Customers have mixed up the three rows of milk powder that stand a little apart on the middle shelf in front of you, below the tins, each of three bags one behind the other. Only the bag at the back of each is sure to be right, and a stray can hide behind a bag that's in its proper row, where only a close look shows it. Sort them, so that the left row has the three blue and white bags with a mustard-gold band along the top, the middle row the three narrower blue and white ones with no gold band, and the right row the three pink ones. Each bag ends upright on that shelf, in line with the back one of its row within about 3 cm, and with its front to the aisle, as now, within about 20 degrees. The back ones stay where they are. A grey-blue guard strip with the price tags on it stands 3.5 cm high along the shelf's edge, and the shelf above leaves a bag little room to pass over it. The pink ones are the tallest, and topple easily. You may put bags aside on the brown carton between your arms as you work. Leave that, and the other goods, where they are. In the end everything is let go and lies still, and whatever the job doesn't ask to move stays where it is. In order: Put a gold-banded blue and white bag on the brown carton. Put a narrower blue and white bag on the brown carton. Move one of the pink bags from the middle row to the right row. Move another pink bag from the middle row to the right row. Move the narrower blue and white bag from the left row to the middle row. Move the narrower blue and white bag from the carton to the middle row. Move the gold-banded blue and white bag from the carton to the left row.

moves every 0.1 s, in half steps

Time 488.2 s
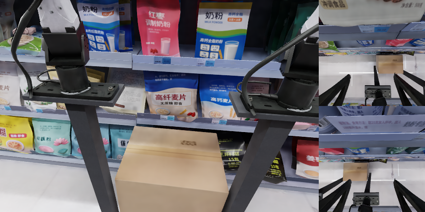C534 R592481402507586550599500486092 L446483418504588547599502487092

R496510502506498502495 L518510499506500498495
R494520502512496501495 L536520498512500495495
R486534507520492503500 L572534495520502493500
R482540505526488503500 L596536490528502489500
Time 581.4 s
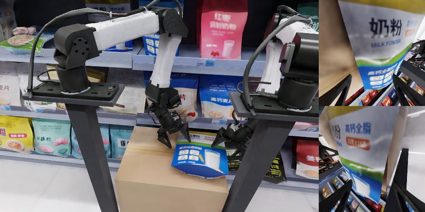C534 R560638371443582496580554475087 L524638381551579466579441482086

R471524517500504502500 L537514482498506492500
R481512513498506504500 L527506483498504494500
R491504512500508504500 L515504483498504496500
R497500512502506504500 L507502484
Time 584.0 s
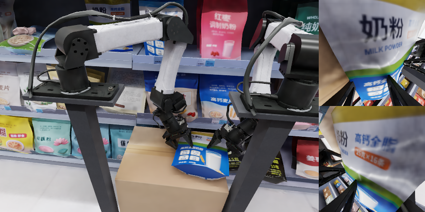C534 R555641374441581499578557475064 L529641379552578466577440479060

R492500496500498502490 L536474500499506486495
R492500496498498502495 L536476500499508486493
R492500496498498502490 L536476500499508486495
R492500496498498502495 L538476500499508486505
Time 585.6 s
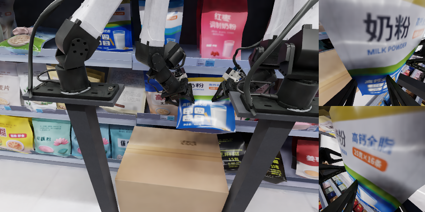C534 R554590394447578533585549520061 L526593396560578516577449461058

R381362567552486510500 L462324584561506473505
R362368556545490512500 L443338571557514475500
R345360563543496516500 L429354561553518478500
R335346575547498520500 L424364553551522482500
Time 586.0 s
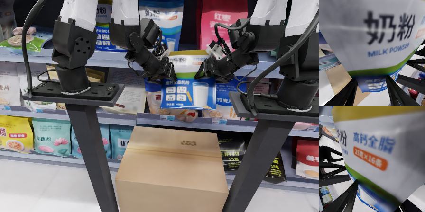C534 R536572405448569551585537536061 L509575406561571535577458452057

R333344569547498522500 L422370549553524482500
R329340568547498522500 L420372548553524484500
R324338558547494524500 L418378538553524484500
R318336550545492524505 L413384528551522484500
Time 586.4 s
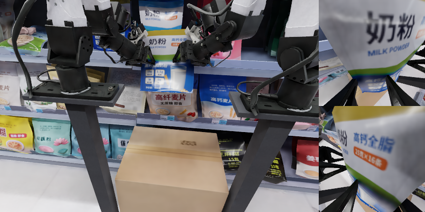C534 R516558413449558564586529542060 L488562416561562549577467445057

R310350538543488522500 L407386528553522484500
R305364527543484520500 L405382530555520484500
R299368519541480520500 L403388522555518486500
R296370511539478520505 L401392518554518488500
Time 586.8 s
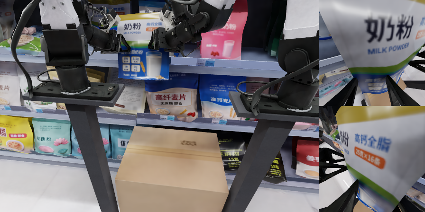C534 R493547419447547571585521549058 L465551421560550563579474445057

R292366503541474520500 L401398516553516486500
R292364495541472520500 L405404514551516484500
R291366485541470518500 L405406514551514486500
R291368475539468516500 L405408514553512486500
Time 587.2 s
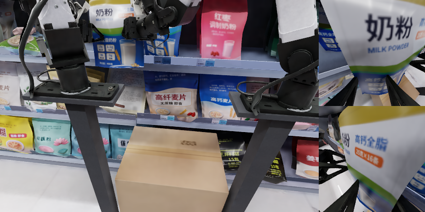C534 R469537425444534575582513556057 L440541426556537574583482446056

R288368467539466518500 L403404516556510490500
R286366459539462518500 L401404518556510492500
R323384476535468516500 L435418533550516496500
R360400492531474515500 L470434547546524498500
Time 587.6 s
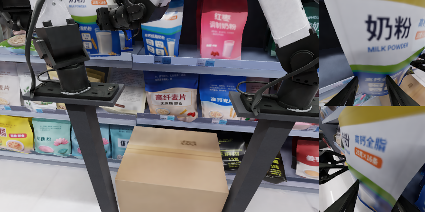C534 R448528430441521578580505560056 L419532433553521582585495447056

R400420496523478511500 L510462548530526497500
R422430493519478511500 L532484543514524493500
R435430479515478511500 L543488524506522490500
R436428465513476513500 L544484510504518490500
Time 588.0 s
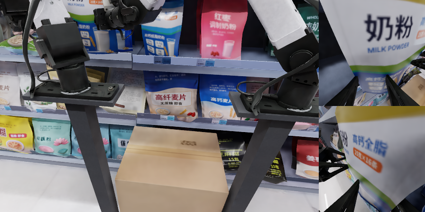C534 R445529436442519579581500559056 L416531440555517582583502444056

R434424457511476514500 L542480498506518490500
R434424455511476516500 L542480496506518490500
R434426453511474516500 L542480494506518490500
R434426453511474516500 L540478496508518492500
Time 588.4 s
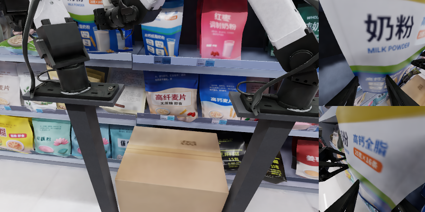C534 R445529437442519579581500559056 L416532440555518582583501444055

R434426453509476516500 L540478496508518492500
R434426453509476516500 L540476496508518492500
R426422451513466519500 L558490489505520488500
R416418452515458523500 L573502485505522482500
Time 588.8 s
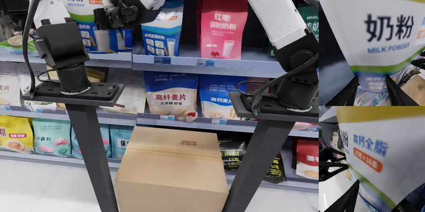C534 R445529437442519579581500559056 L416531440555517582583503444055

R412428462513456521500 L580498502505528482500
R407434470509454520500 L585496518499534478500
R403422480509460522500 L597488530497542474500
R399408484509462524500 L608474535501550470500
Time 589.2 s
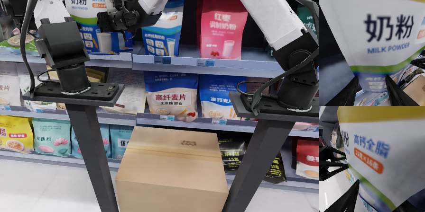C534 R445532445441519578580500561055 L416534447554521582583502445055

R397404482511460522500 L612470539505550474500
R395404477511456522500 L618470541507552476500
R395406477513454521500 L624470541507552476500
R393406475513452519500 L628472540505552478500
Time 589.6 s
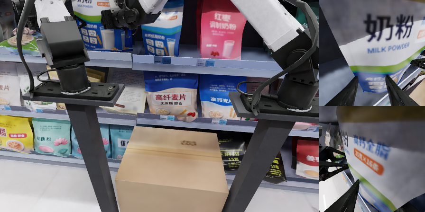C534 R446532457442519579581501559055 L417534460555520581582504443055

R388420459505452520500 L627492522493550474500
R385432443497452522500 L626508504485550473500
R381450423491452522500 L622522487483548473500
R380464411485454523500 L619528477487546475500
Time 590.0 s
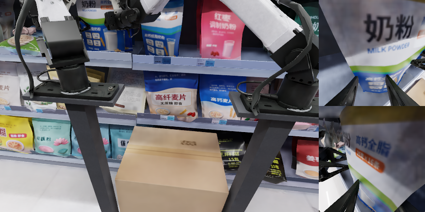C534 R446536463442525577580503560055 L418540465555528579583493444055

R384482401487456523500 L621532465495546476500
R387496395493458522500 L622532457501546474500
R387478397497458522500 L622514459505546474500
R389472395499456518500 L624514457501546472500
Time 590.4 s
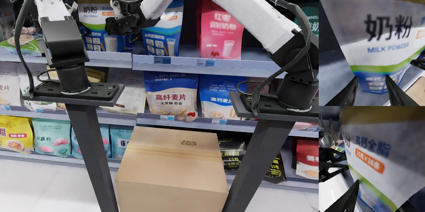C534 R446541463441527576580507559055 L418544465555530578583493444055

R389466395499456516500 L626510454499544470500
R389466395499456516500 L624510455499544470500
R389466393499456516500 L626510454497544470500
R389466395499456516500 L624510455497546470500
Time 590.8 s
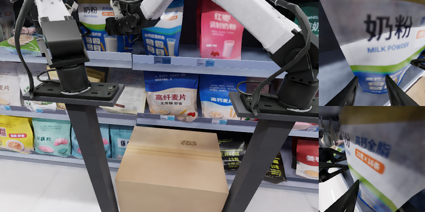C534 R446541463441527576580508559055 L418544465555529578583494444055

R389466395499456516500 L624510455497546470500
R389466395499456516500 L624510457497544470500
R389466395499456516500 L624510457497544470500
R389466395499456516500 L624510455497544468500
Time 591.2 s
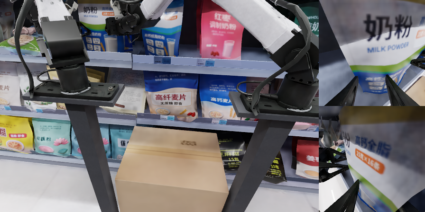C534 R446541463441527576580508559055 L418544465555529578583494444055

R427456429501470514522 L577500467499532476522
R466446463501482512522 L531488479501520482522
R509460484500496506511 L479478483506504492512
R567478515498514498500 L415470490508486504500
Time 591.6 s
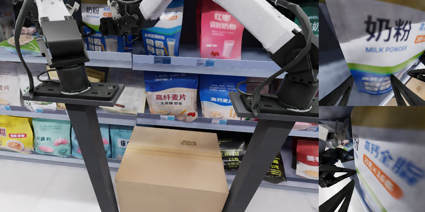C534 R444542459437528572577510564077 L421544463561526575579488439077

R584480502498516498500 L397450478514484507500
R583466484500514500500 L393434469519488511500
R552448458504512504500 L445458428510496506500
R515436435508510506500 L488476400508500508500
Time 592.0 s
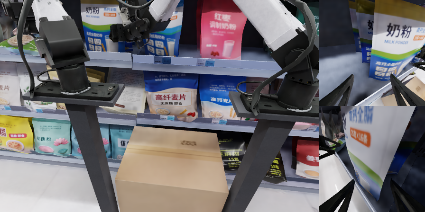C534 R455547454440533573579509561077 L408542455556526578583484446077

R491430424514512505500 L505472382515490511500
R472434407516512503500 L505466376521480515500
R473438421516512503500 L501466396515478511500
R481440441514512503500 L504474418506480504500
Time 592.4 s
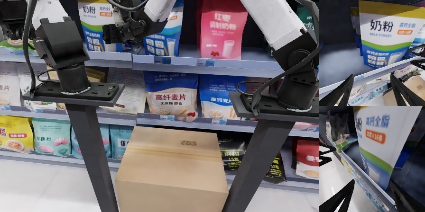C534 R450544441442529576580506559077 L409541438547524585588492453077

R491444466510510506500 L504480454502488502500
R497448482508508506500 L501484474502492500500
R504446494508508506500 L497484486
R510446504508508506500 L497484486
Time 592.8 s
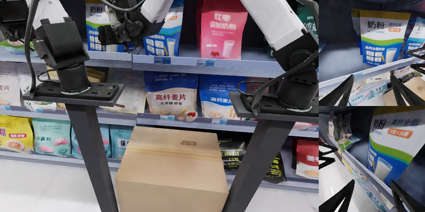C534 R448544437442529576580505560077 L410540435545524586589492456077

R510446504508508506500 L497484486
R510446504508508506500 L495484486
R506452504506506506500 L498484490
R504468502504504504500 L500492494
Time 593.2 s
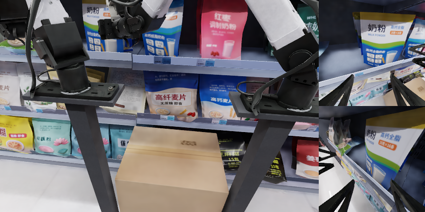C534 R449538438443525579582505557077 L409538434543523587590494457077

R502490498 L502498496
R500506496
R500510496
R498506498
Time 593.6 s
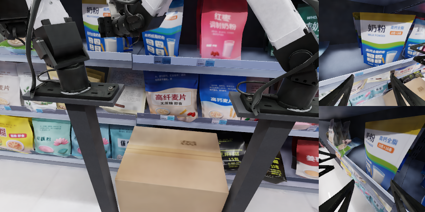C534 R450537438444524579582505557077 L409538433543523587590493457077

R498506498
R498504500
R498504500
R498504500
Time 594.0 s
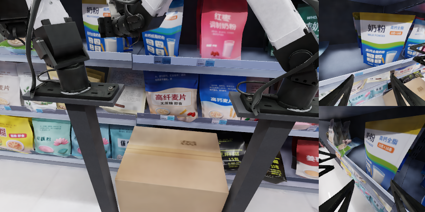C534 R450537438444524579582505557077 L409538433543523587590493457077

R498504500
R498504500
R498504500
R498504500
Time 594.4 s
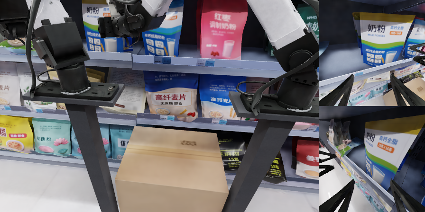C534 R450537438444524579582505557077 L409538433543523587590493457077

hold
R498504500
hold
hold
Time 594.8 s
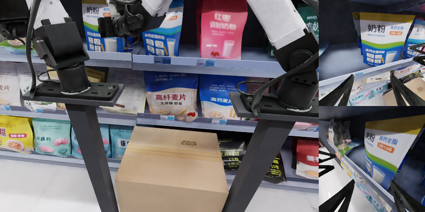C534 R450537438444524579582505557077 L409538433543523587590493457077

done
